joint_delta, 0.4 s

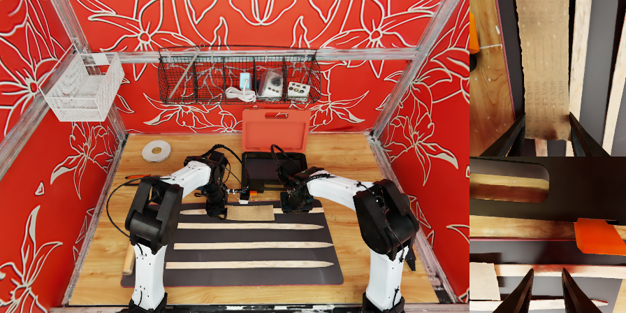R joints 29 113 75 -43 5 28, 348 -132 20, 18 -2 -98, 0 -100 2, 38. L joints -23 117 83 -53 15 67, 339 115 31, -7 -26 -96, -100 1 7, 58. Camera -124 69 875, 65 0 -76, -1 -100 -1

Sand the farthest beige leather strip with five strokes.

R500502479525500503499 L492497508530545481485
